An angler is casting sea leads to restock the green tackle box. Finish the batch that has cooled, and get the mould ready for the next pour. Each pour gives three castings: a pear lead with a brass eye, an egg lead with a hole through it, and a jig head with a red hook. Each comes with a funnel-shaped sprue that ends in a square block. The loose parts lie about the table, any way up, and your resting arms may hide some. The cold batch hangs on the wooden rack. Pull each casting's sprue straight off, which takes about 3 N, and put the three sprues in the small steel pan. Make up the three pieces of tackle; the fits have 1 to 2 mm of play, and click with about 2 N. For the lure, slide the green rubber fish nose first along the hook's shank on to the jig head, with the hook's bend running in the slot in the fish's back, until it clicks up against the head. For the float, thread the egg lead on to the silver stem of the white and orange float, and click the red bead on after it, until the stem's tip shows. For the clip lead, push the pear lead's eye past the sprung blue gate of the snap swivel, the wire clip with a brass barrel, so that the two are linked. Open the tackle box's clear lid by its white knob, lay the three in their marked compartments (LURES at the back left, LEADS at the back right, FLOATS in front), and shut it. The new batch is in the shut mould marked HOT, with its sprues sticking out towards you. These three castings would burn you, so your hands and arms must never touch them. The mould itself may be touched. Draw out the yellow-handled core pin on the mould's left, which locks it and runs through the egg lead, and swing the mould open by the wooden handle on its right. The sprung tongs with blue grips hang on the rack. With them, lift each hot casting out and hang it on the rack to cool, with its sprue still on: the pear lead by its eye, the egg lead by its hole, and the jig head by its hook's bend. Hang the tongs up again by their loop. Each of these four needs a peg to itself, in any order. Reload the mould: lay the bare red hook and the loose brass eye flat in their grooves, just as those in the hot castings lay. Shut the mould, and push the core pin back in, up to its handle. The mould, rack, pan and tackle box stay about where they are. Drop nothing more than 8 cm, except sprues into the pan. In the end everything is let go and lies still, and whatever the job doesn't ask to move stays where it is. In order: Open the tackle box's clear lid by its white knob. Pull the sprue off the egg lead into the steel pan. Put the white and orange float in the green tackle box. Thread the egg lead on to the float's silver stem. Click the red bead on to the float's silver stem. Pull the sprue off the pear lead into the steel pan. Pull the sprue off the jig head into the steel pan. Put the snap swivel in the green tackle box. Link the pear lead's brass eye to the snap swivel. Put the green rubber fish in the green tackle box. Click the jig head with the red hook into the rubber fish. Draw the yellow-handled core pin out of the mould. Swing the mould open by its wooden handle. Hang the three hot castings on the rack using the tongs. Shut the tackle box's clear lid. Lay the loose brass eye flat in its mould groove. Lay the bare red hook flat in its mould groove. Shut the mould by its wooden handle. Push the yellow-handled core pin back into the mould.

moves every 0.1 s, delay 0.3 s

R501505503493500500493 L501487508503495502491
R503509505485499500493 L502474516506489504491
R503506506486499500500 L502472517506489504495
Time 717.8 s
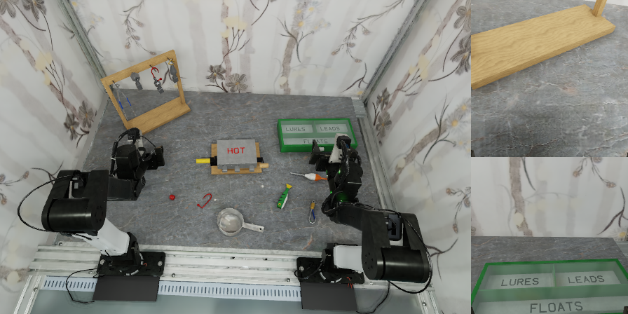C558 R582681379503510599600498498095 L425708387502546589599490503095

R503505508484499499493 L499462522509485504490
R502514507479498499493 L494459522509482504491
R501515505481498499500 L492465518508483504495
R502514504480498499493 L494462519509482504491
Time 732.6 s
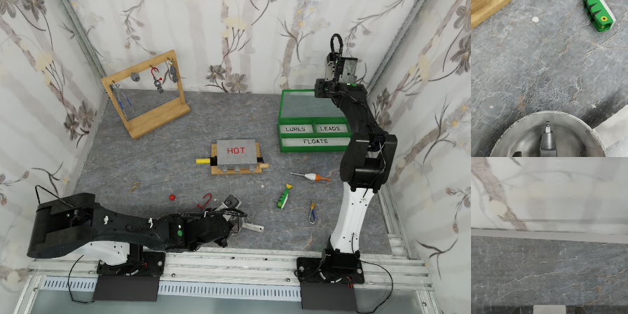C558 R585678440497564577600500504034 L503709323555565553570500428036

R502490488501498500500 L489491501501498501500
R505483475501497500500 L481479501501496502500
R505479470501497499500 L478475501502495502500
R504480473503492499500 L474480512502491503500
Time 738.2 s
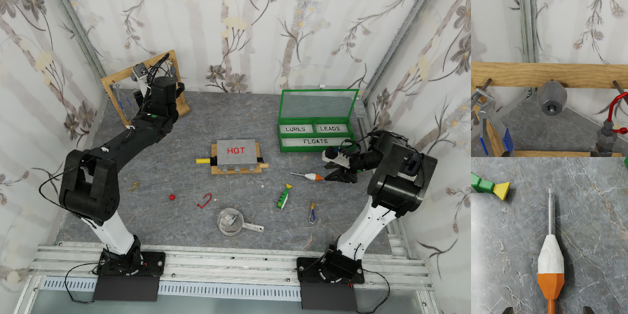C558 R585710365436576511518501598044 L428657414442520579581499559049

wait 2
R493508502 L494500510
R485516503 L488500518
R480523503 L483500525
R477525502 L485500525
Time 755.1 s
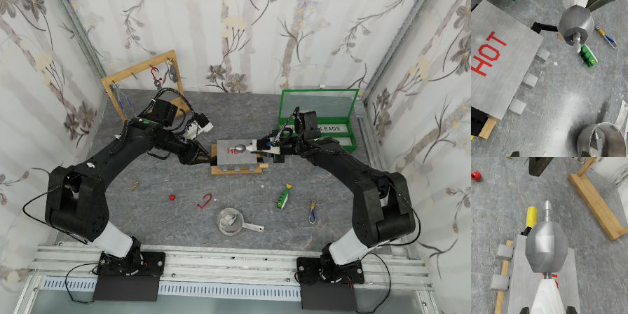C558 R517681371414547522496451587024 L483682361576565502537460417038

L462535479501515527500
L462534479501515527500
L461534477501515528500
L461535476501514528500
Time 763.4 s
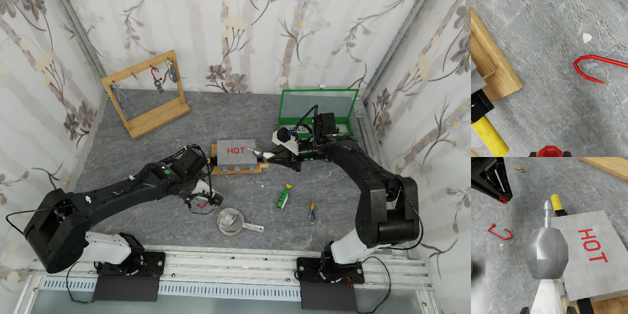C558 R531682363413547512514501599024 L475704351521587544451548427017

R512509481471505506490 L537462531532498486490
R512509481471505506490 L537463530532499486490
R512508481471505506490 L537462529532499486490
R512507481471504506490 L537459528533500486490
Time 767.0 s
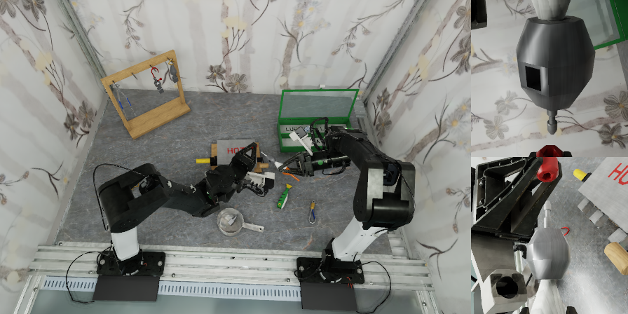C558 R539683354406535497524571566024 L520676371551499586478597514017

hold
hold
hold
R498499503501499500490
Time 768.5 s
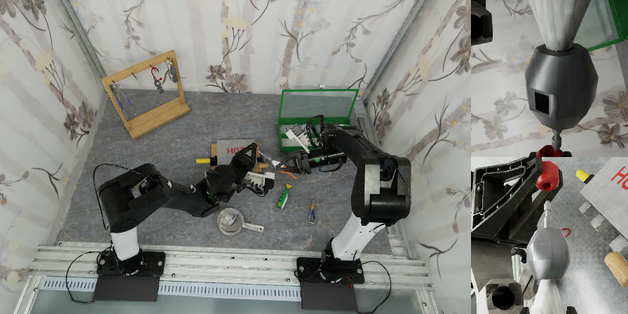C558 R537684356407535494522570568024 L520676371551500586478597513017

R499497504
hold
hold
hold
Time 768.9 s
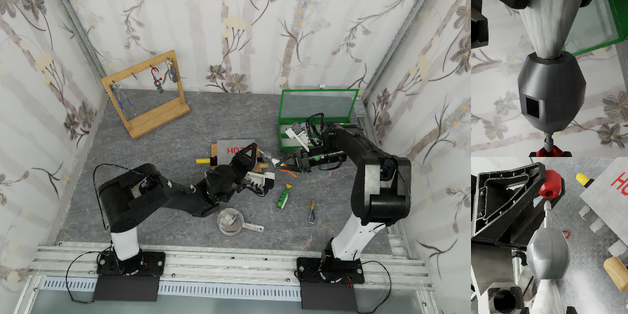C558 R537683356407535494522569569024 L520676371551500586478597513017

hold
R501501501
R502502501
R502503502500500500490
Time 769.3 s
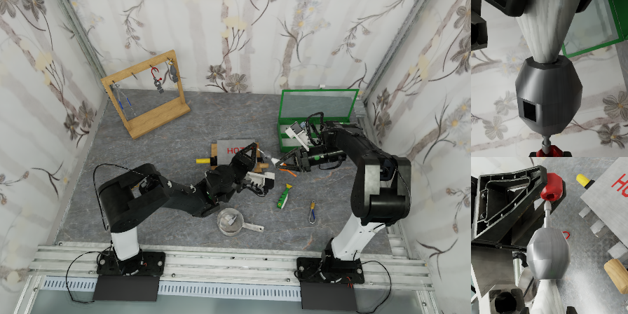C558 R537682357407535494522569569024 L520676371551500586478597513017

R502503502
R502503501
R502502500
R502501500
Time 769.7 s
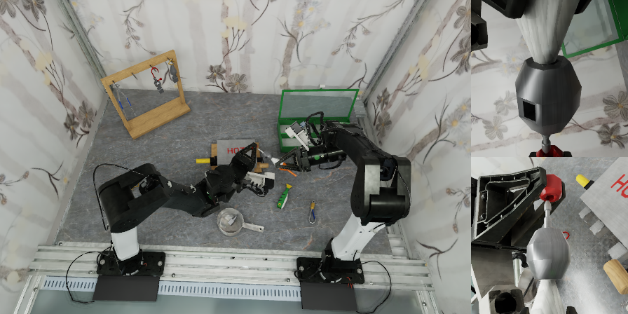C558 R537682357407535494522569569024 L520676371551500586478597513017

R502501500
R502501500
R502501499
hold
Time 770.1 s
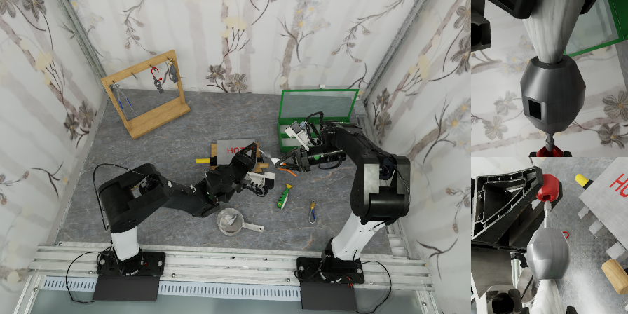C558 R537683357407535494522569569024 L519676371551500586478597513017

hold
hold
hold
hold
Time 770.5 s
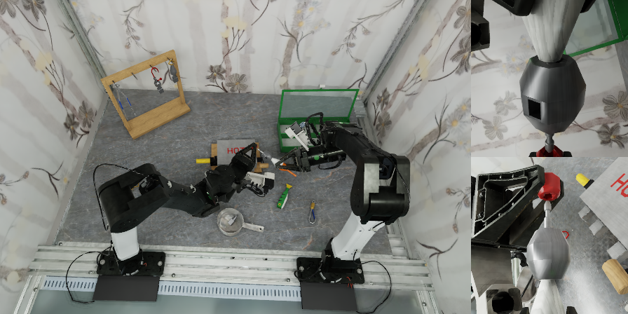C558 R537683357407535493521569569024 L519676371551500586478597513017

hold
R496500504500499499490
R492500507501498500490
R489498509
R487497507
R487496506
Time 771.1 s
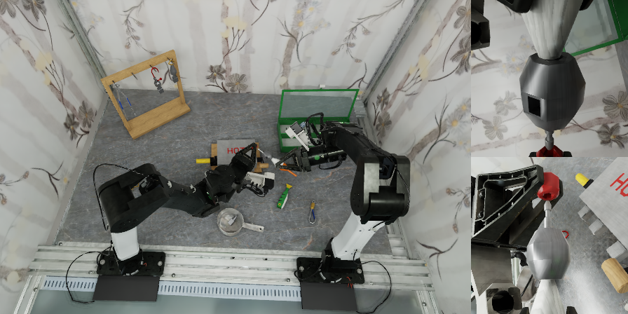C558 R537683358407535494521569569024 L519676371551500586478597513017

R489496506 L502499499
R488495506502501500490 L504499498
R488494507 L504498497
R488493507 L504497497
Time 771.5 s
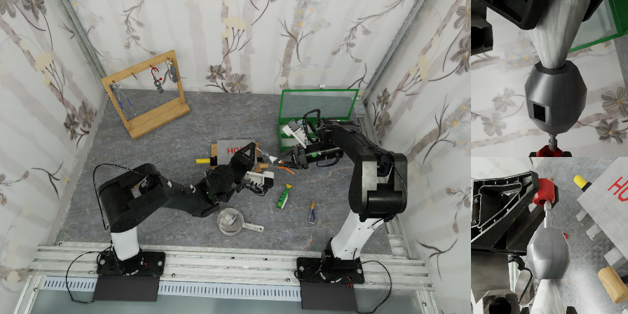C558 R535683359407536492521569569024 L518676371549500587477597513017

R490492506502502501490 L503495498
R492492505502502501490 L503495498
R495493504502502501490 L503494498
R497494503503501501490 L501494499
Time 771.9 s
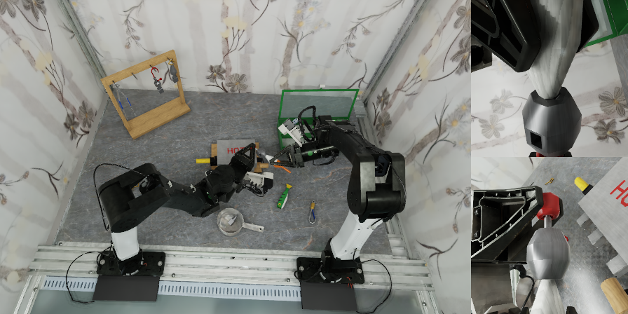C558 R532683360407536492521570568024 L518677371549502587476596512017

R497495503503501501490 L501494499
R497495503504501501490 L501494499
R497495503504501501490 L501495499
R498495502503501501490 L501495499
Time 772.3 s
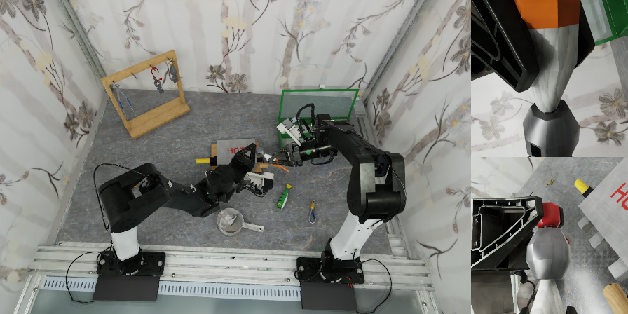C558 R531682360407536492522571567024 L519677371550502587476596512017

R499497502 L501496499
R499498502 L501498499
R499499502
R499499502
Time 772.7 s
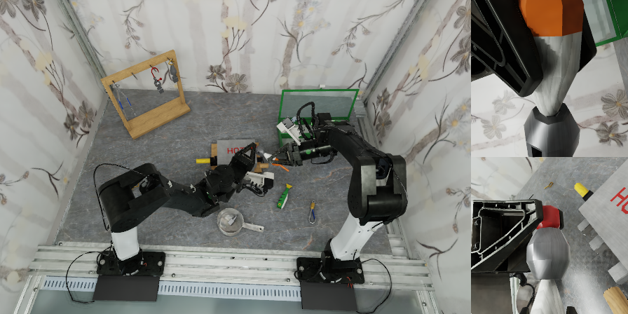C558 R531681361407536493523570568024 L519676371550500586478597513017

L502499499
L502499499
L502499499
L502499499
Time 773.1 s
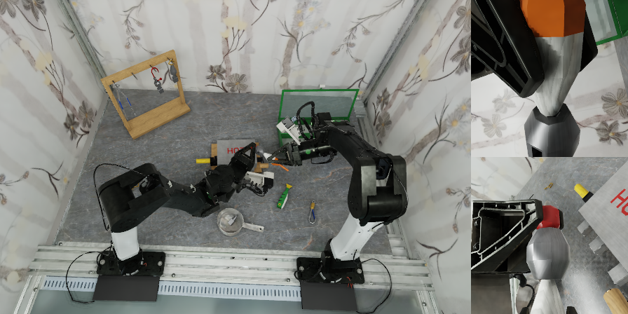C558 R530681361407536494522570568024 L519676371550500587478597513017

L502499499
L502499499
L502499499
L502499499500501500514
L502499499500501500512
L502499499500501500510
R500500496 L495499504
R500500495 L493499506500497500500
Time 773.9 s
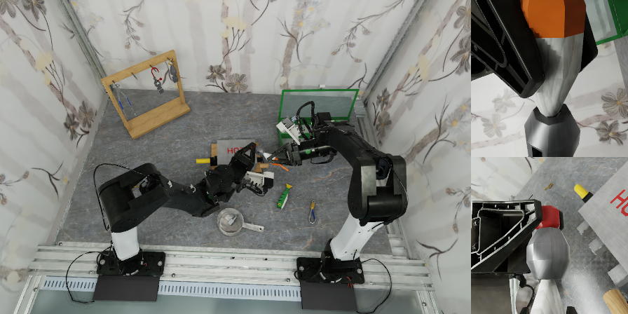C558 R530681362407536494523569569024 L519676371551500586478597513023

R500500494 L493499506500497500500
R500500494 L493499506500497500500
R500500495 L495499504
R500500496 L487500491500497500500
R500501497 L480500478500497500500
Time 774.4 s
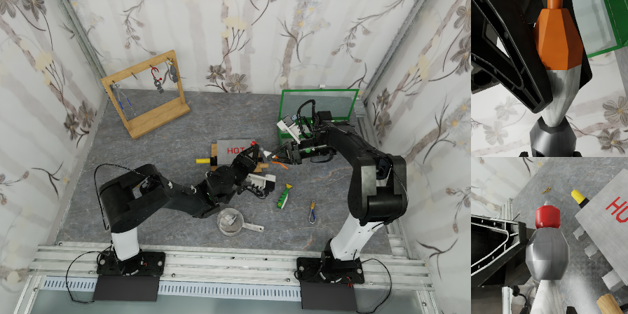C558 R530681363407536495523568570024 L521676369553500585478597514028

R500501498 L479501477500497500500
R512506509506497495490 L478504482498495497500
R523511518510494491490 L476508491497492495500
R522512519510494491490 L478512496496492496500
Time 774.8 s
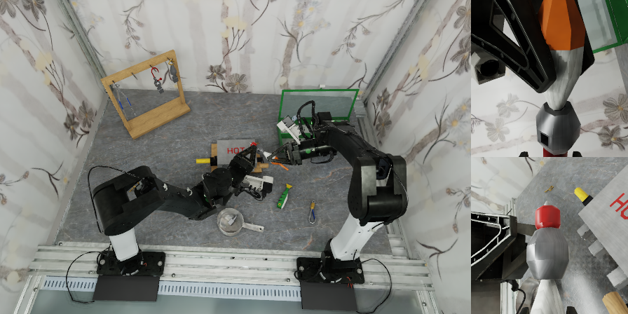C558 R530681362407535494522570568024 L518675366554499584479597514028

R528519520510493488490 L476510508495489491505
R530523517511491486490 L473507520493487486505
R524519515509492488490 L476508518494488488500
R528521517510492487490 L473510523492487487500
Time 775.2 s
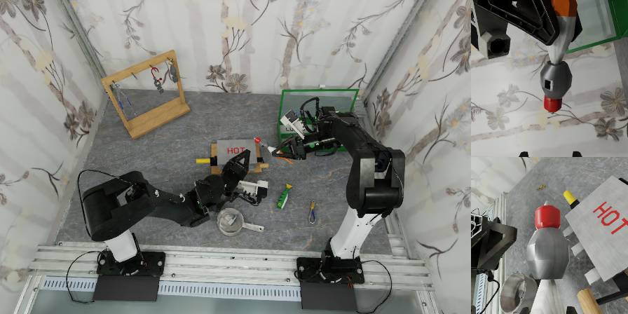C558 R535681367408540495522561576024 L513674363551498586483598512029

R532523517510491486490 L474511525492486485500
R526520515508493488490 L479512521493488488500
R529522517509492487490 L478513524493487486508
R531523517509491485490 L477515526492486484508
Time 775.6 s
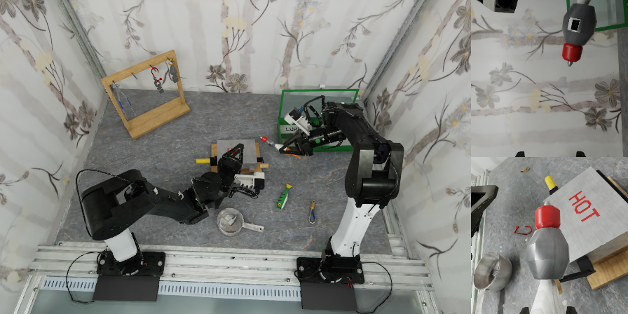C558 R542684373413550494522549584024 L508673368543496590495600506033

R526520516507493488490 L479515522493488488500
R529523517508492487490 L477514524493487486500
R534524518509492486490 L476516525492487485500
R528521516507493488490 L480517521493489488500
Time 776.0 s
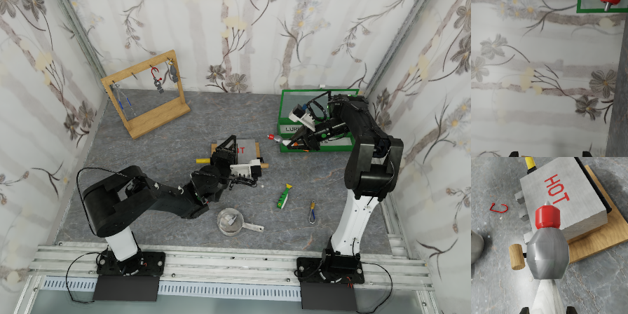C558 R549687379420559495520535592024 L503672375533495594511599501040

R531523517508493487490 L478519523493488487500
R533524519508492485490 L477521524493487486500
R527521516506493488490 L481521521493488489500
R531523518507493487490 L477521523494487487500
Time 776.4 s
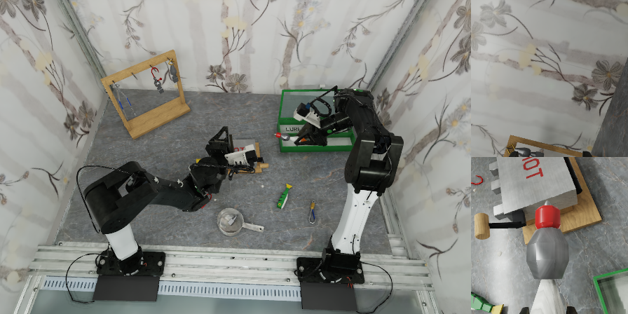C558 R557690385426567498517521596024 L498671381524494597527596499040

R534524519508493486490 L476521524494487486500
R529522516506494488490 L479522521494488489500
R532523519508494487490 L477521522494487487500
R535525522510493485490 L476521523495487485500
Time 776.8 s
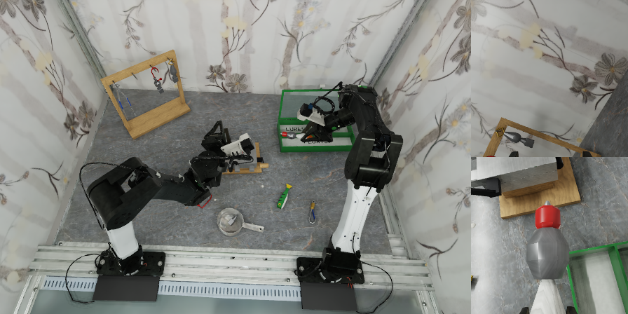C558 R564693392434575501511508599024 L493671387514494599542591500040

R529522520508494487490 L480521520495489489500
R533524524510494486490 L476523522495487488500
R536525526511493485490 L476523523495487486500
R531522522509494487490 L480523519495489489500
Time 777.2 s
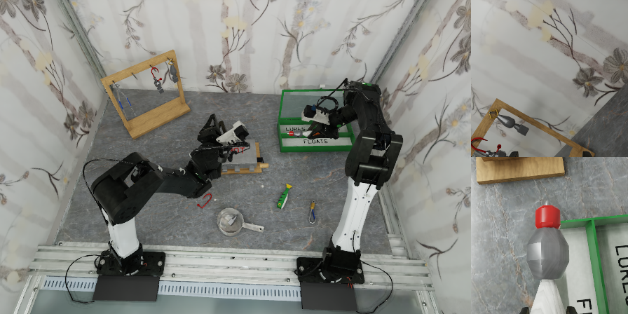C558 R572696397441581505505497600024 L488670394504493600557582503040

R524519515505497491490 L476524521496487488500
R515516507501499494490 L475525523497486486500
R510514504500500495490 L472524529498484483500
R509513504499501496490 L469524530498483481500
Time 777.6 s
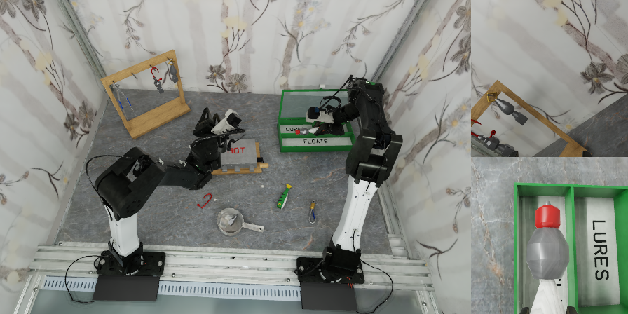C558 R579699403449585511497486599024 L483670401494494600568572509040

R509513504499501496490 L468524529499483480500
R507512503498501497490 L469525528500484480500
R506509502 L469527528501484481500
R504503501 L469528528501484481500
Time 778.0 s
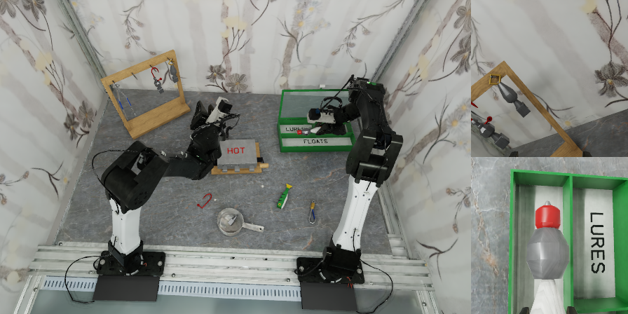C558 R580700404451587512496484599024 L477669410481493598580557520040

R502498500 L469528528501483481500
R501497501 L469527527502483481500
R499497500 L471527525502484483500
R499498500 L473530522501485486500
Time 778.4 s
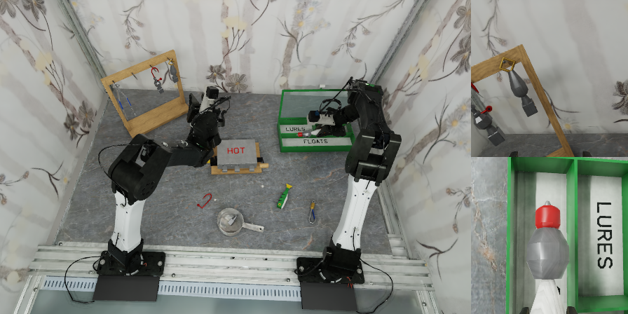C558 R582703404453588510496486599024 L469669419467493594587535534040

L477532518499487489500
L483532511497490494500
L485531508496491496500
L486530507496492497500
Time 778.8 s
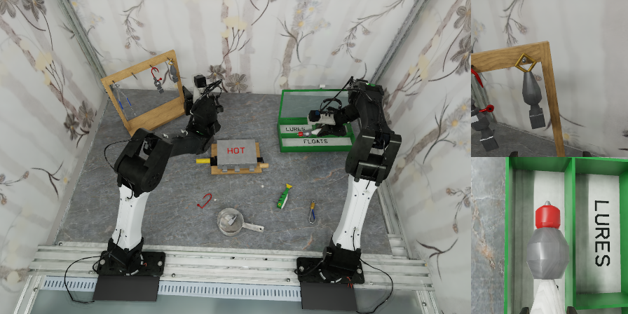C558 R582703405454588511496485599024 L463668428454494589588513546040

L486529509496492497500
L486530509495492497500
L487530508495492498500
L487531508494493498500
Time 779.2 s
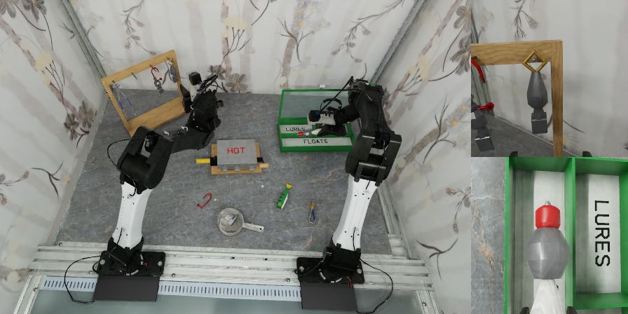C558 R582703405454588511496485599024 L460668431449494586586503551040

L487531507494493498500
L488531505493493500500
L490531503493494502500
L493532502492495503500
